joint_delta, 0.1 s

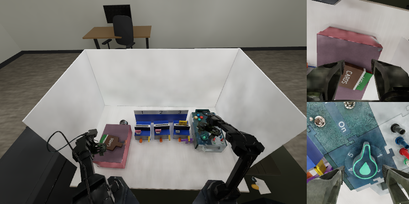R joints -4 15 21 0 53 26, 379 -308 124, 1 0 -100, -49 -87 0, 59. L joints 36 -27 47 -4 65 25, 179 406 228, 9 2 -100, -19 98 0, 49. Camera -123 36 1010, 69 4 -72, 3 -100 -3

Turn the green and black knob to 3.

R498521517500471499499 L500500500500500500501
